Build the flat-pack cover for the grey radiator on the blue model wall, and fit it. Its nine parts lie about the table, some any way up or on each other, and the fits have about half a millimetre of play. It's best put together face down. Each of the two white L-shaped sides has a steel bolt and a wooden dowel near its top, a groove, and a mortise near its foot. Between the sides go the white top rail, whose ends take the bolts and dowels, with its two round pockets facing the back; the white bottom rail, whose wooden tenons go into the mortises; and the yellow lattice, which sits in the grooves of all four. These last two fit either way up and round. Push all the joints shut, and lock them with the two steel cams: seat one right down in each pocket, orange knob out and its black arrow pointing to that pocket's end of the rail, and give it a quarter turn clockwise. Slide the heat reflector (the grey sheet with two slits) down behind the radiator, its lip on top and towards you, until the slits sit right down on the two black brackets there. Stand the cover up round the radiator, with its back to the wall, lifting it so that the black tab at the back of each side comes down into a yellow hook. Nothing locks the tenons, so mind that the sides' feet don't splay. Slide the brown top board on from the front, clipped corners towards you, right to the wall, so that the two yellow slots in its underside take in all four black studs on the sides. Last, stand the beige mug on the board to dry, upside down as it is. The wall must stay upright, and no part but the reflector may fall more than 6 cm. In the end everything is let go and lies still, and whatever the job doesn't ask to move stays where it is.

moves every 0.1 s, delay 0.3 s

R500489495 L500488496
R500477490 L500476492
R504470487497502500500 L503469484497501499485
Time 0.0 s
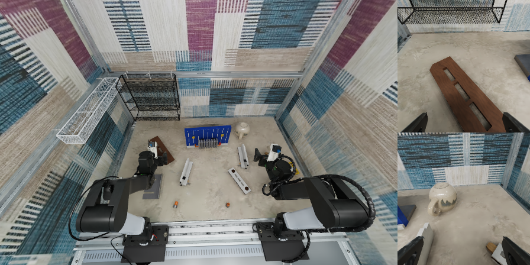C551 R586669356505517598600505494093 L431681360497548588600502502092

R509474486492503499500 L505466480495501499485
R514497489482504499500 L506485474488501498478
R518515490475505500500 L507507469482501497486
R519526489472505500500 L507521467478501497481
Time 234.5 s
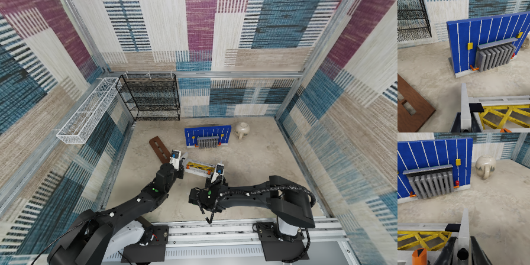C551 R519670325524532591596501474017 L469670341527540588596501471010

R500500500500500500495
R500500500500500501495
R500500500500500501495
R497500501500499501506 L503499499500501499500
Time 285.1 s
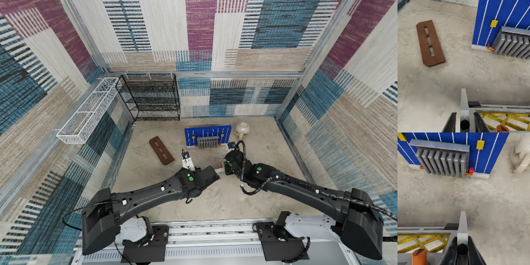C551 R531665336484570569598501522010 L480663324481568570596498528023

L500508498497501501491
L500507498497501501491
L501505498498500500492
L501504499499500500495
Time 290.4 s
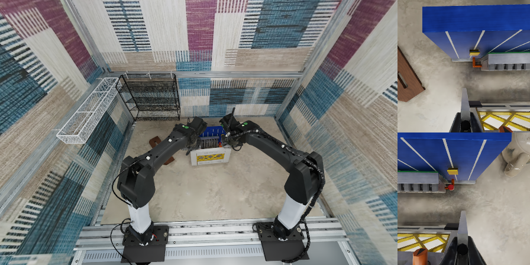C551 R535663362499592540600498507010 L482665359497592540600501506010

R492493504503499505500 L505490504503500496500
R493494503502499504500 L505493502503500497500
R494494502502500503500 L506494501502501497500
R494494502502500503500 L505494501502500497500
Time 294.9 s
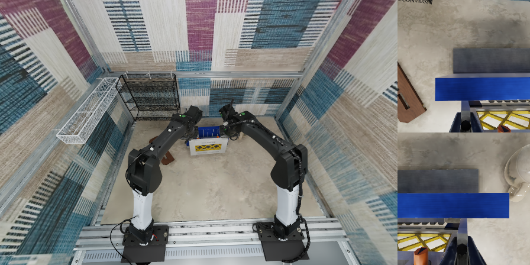C551 R532662376495591542600502506010 L480662374499591541600498507010

R500506497 L510507499497503499500
R501506498 L511507498498502499500
R502506498 L512507498498502499500
R501506501498498500500 L512507498498500499500
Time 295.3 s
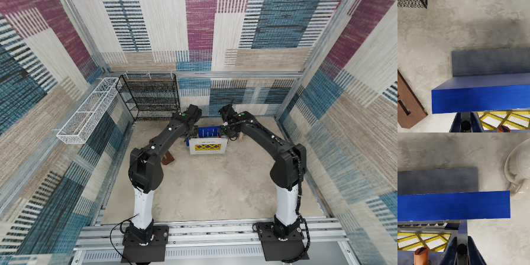C551 R532663376496591541600503502010 L480662376500591541600499502010

R501506504498496500500 L511507498498499499500
R499506505498496500500 L510507497497498499500
R497506506498495500500 L508507497497496499500
R496506506498494500500 L507507497497495499500
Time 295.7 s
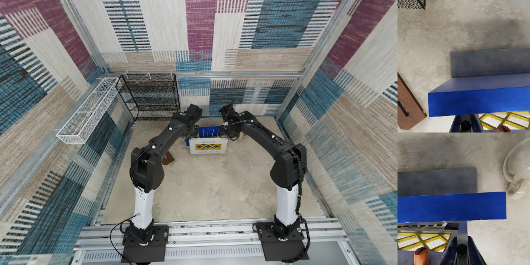C551 R533663377496591541600503502010 L481662377500591541600499502010

R496507505498494500500 L507507497498495499500
R496507502498495501500 L507506497499497500500
R496506500498496501500 L507506497
R496506499498497501500 L506505497
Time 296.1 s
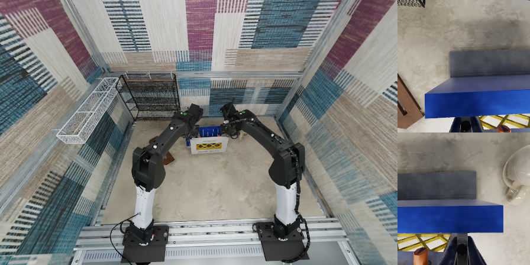C551 R534663379495591541600503505010 L482663377500592540600498505010

R496506499498498501500 L506505497
R496506499 L506505497
R496505498 L506505497
R496505498 L506505497
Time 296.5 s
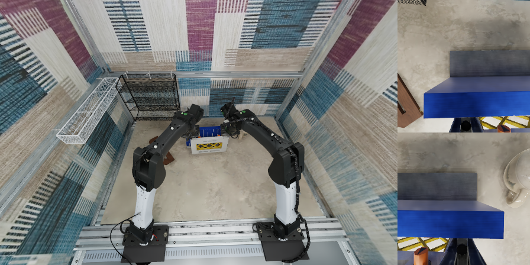C551 R534663380495591540600503507010 L482663377499592540600498507010

R496505498 L506505497
R494506499 L505505498
R492506500499498501500 L505505500500500500500
R492507500 L505506500
R492508501500497501500 L505507501501499501500
R492509501 L503509501
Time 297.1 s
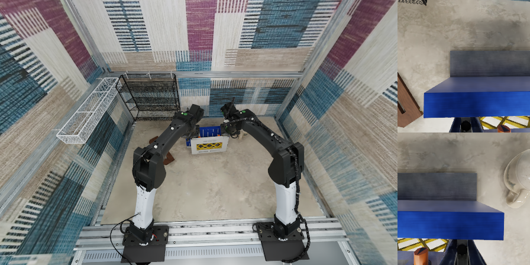C551 R534663380495591540600503508010 L482663377499592540600498507010

R492511501 L501510502
R492513501 L502512502
R492514501500499502500 L502511502
R492515501 L501511502
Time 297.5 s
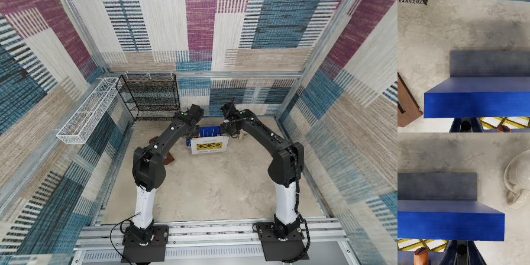C551 R534663380494591540600502508010 L482663377499592540600498508010

R492515500 L501511501
R492514500 L501511501
R491514500 L501510500
R491511500 L501509500
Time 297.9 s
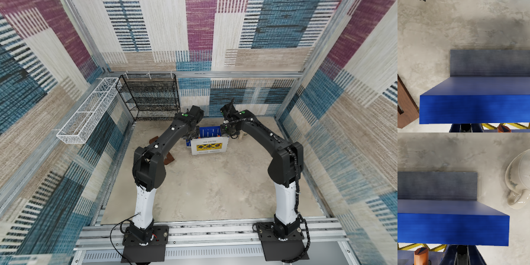C551 R534665380495592540600502509010 L482666377498592540600498508010

R491509500 L501507500
R491508500 L501507500
R492508500 L501507500
R491508500 L501507500
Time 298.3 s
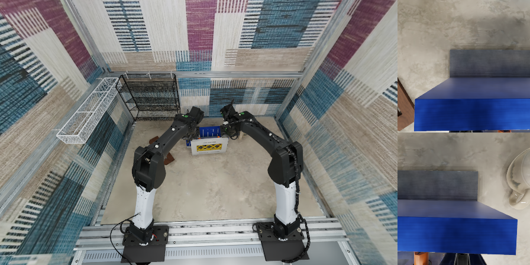C551 R534667380495592540600502508010 L482667377499592540600498508010

R491508500 L501507500
R491508500 L501507500
R492508500 L501507500
R491508499 L502505499
R490508499 L503504499
R490507499502499502500 L503503499
R490506499502499502500 L503501499502500501500
R490506499503499502500 L503501499503501500500
R491504499504498502500 L503500499503501500500
R491504500504498502500 L503501500504501500500
R490504500504498501500 L503501500504501500500
R491504500504498501500 L503501500504501500500
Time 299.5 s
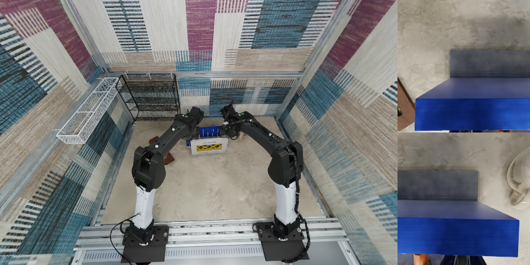C551 R534667380494591540600503508010 L482667377498591540600498508010

R491504500504498501500 L503502500504501500500
R491506500504498501500 L503503500503501500500
R491507500504498501500 L503505500
R491509500503498501500 L503506500
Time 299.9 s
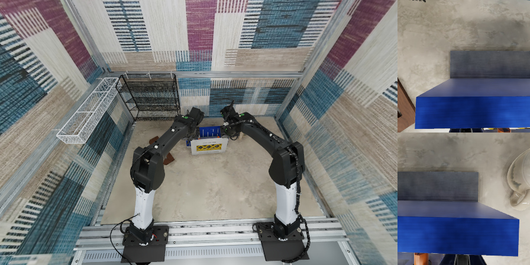C551 R534667380494591541600503508010 L482667377498591542600498508010

R491510500503498501500 L503508500
R491510500 L503508500
R490511500 L503508500
R491511500 L503508500
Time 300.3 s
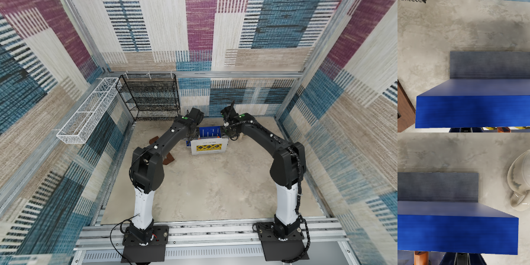C551 R534667380493590542600503508011 L482667377499590543600498508010

R491511500 L503508500
R491511500 L503508500
R491511500 L503508500
R491511500 L503508500
R491511500 L503508500
R491511500 L503508500
R491511500 L503508500
R492508500501499500490 L503506499500501501490
R494505499 L503504499
R497502499 L502503500
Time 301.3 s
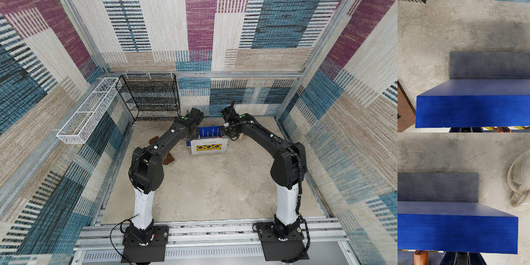C551 R534667380493590543600504508011 L482667377499590544600497508010

R500500500501500500490 L500501500500500500490
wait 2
R499500500501500500520 L501501500500500500520
R499500500501500500520 L501501500500500500520
R500500499500500500516 L500502500500500501517
R509503498500501495500 L492503499499500504500
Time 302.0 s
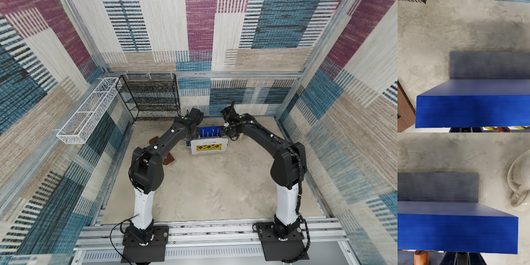C551 R533667380493590543600504508012 L482667377499590544600497508011

R509503498500500495500 L492503499499500504500
R509503498500500495500 L492503499499500504500
R508498495500500495500 L493499497499500504500
R508493493499500496500 L494494494499500504500
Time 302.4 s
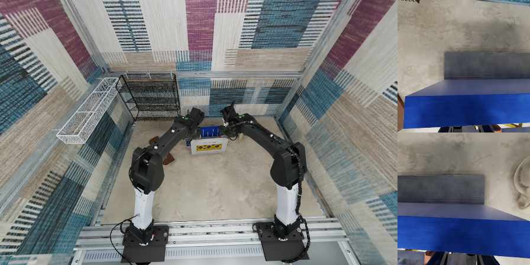C551 R531666381489589544599508509029 L484666377503590544599493508029

R508489491499500496500 L495489492499500504500
R509485489499501496500 L495486490499500504500
R510478486499501496500 L495481488499500504500
R510473483499501496500 L494476486499500503500
R511469479498501496500 L494471483
R512468477497500496500 L494467480
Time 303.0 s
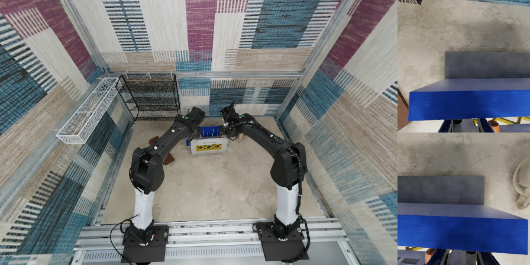C551 R531665381489589545599508509029 L484665377501590544600495508029

R512478479496501496500 L493472482
R519494483494503494500 L490477485
R523508486492504492500 L483488489498497504500
R523514487491504491500 L480495491497496505500
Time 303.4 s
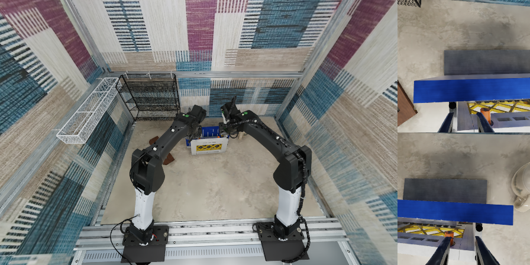C551 R528652378484586549599511513029 L487658374504590544600493504029

R523513488492504492500 L480497492497496505500
R522513489492504492500 L480497492498496505500
R520512490493504493500 L482496494499497505500
R517510492494503493500 L484496496500497504500
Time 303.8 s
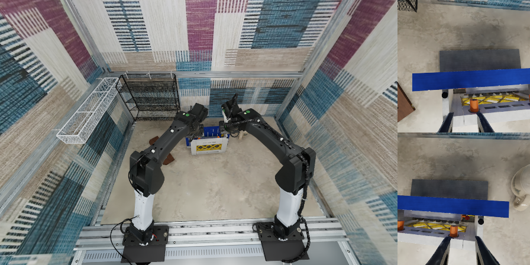C551 R528651377484586549599511513029 L488656373505589544600492504029

R514508494496502495500 L488499498500498503500
R509506496497502496500 L493503499499499503500
R504504498 L497505499
R501503499 L500505500
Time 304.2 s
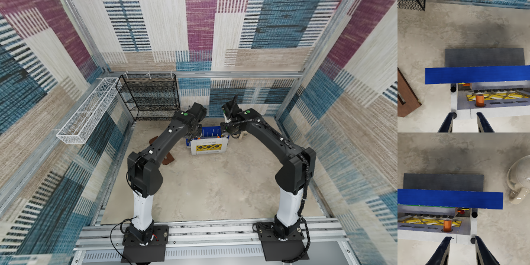C551 R531653375489589545599507511029 L485654371502590544600495506029

R499502500 L502504501
R498501501 L502504501
R498501501 L502504501
R498501501 L502504501
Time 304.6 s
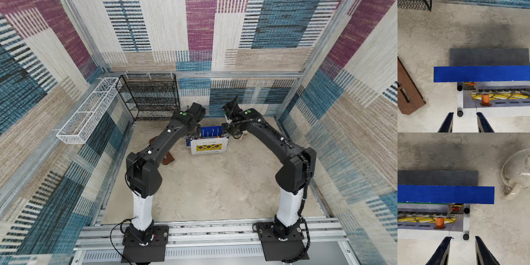C551 R533654374492590543599505509029 L483654371500590544600497507029

R498501501 L502504501
R498501501 L502504501
R499501501 L502504501
R499501501 L502504501
R499501501 L502504501
R499501501 L502503501
L501503501
L501501500
R499501501
R499501501
R501500488501492502505 L488501493498497500510
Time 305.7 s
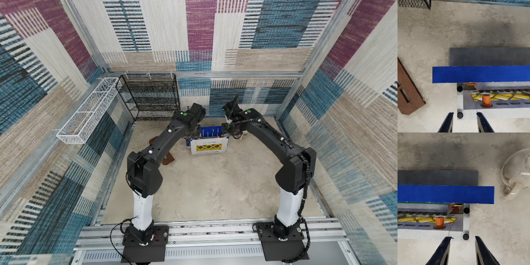C551 R533654374492590543600505509029 L483655371500590543600497507029

R504499475502484504505 L476503486495495500510
R504499467503479505507 L469502481494493499515
R503487469506478506505 L466491480496492498510
R498482476510478508506 L467483480498491496514
R496489476510477508500 L468483478497491496509
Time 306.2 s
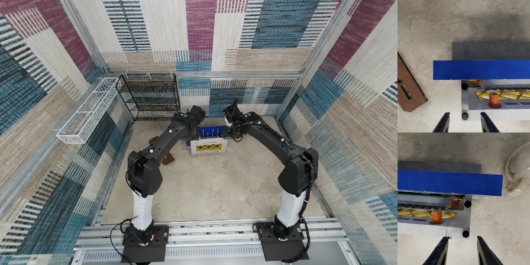C551 R534659369489591540599505515035 L480660369497592538600500508040

R496499473509476507506 L466488479496490497512
R496503472509476506505 L469493481495491497508
R496501474510477506500 L473499485495492497511
R495499476511477507500 L475501488495492497507
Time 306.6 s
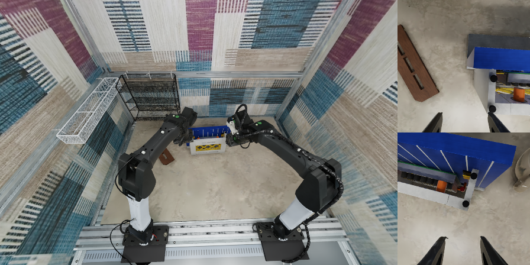C551 R536658360477588541594508533042 L471660365495594534599500516057

R495498478512478507500 L474503491495492496513
R496499477512479507500 L473503493495491496509
R495503475512478507500 L473505493494491496513
R495505474513477507500 L474506494494491496509
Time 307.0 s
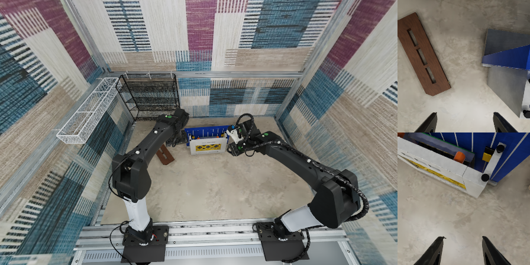C551 R537662351466585540585510551046 L462662362493596528597500524071

R495509474514477507500 L477509493493492496509
R495510474515478507500 L478512493492492496505
R495512474516477507500 L478515493492492497505
R494513473517476508500 L478518493491492497500
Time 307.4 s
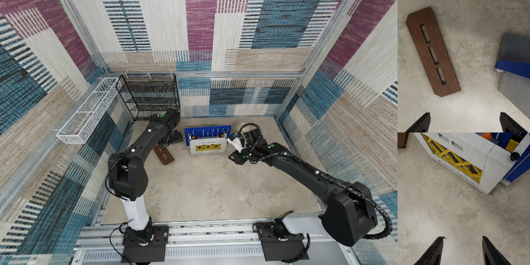C551 R537666343456581539574508567046 L453664363493597524595499532086

R494505482514481507500 L477521495490492496500
R492497491511487506500 L476522498490491496500
R491489499509491505500 L479522501491492496500
R494490499506494504500 L482519505492492496500
